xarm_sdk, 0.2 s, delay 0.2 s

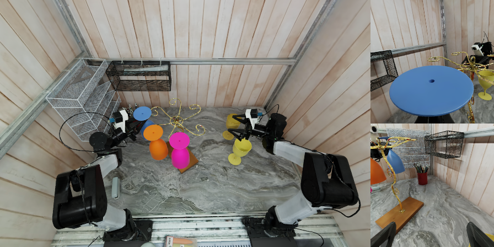R 410 -184 234, 44 90 -6, 90 -44 -2, 92. L 377 235 316, 55 -81 20, -81 -57 -12, 11. Camera -51 62 801, 63 -1 -77, -2 -100 0
right.set_servo_cartesian([410.1, -183.9, 233.6, -164.7, -86.2, 48.7])
right.set_gripper_position(844)
left.set_servo_cartesian([376.7, 234.7, 316.3, -30.3, -76.7, 154.9])
left.set_gripper_position(98)

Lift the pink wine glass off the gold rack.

right.set_servo_cartesian([361.3, -157.7, 246.0, -188.1, -87.7, 72.4])
right.set_gripper_position(850)
left.set_servo_cartesian([376.6, 234.7, 316.3, -30.2, -76.7, 154.9])
left.set_gripper_position(50)
